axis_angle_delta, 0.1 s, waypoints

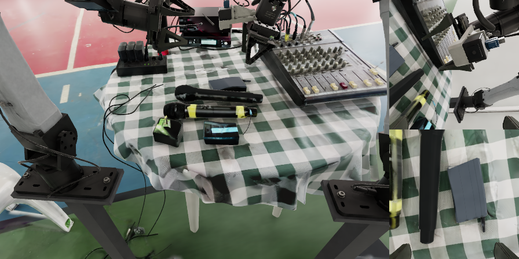R 361 -68 125, -6 35 -94, 100 7 -4, 78. L 320 89 211, 10 -96 -26, -34 -28 90, 89. Camera -252 0 412, 72 11 -68, 10 -99 -5

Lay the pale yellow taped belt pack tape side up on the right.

right position: 2.4 0.4 -0.1; rotation: 0.79 -0.22 0.57 6.7; gripper: 7.7
left position: 0.0 0.0 0.1; rotation: -0.14 0.64 -0.75 0.1; gripper: 9.0
